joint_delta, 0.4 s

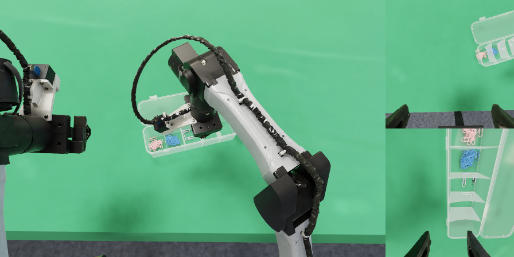R joints 32 123 125 -90 0 -73, 353 -5 161, 3 2 -100, 96 28 4, 44. L joints 12 76 98 -84 6 12, 272 269 301, 46 -1 -89, -2 -100 0, 93. Camera 49 13 779, 44 0 -90, 1 -100 0

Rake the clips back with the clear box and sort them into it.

done
